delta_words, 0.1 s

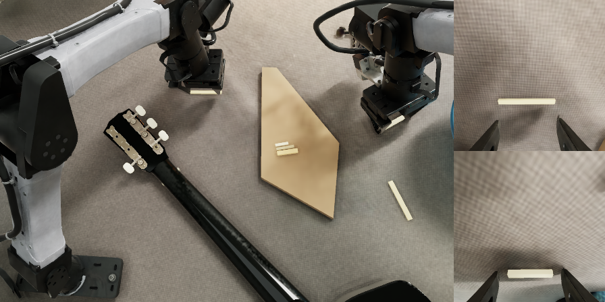R 198 691 288, 10 98 -20, 89 0 46, 62. L -158 671 372, -1 100 -1, 100 1 -10, 56. Camera 706, -15 93 33, 99 16 0

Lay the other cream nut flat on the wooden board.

R left 1 tipaway 0 close 12 L open 1
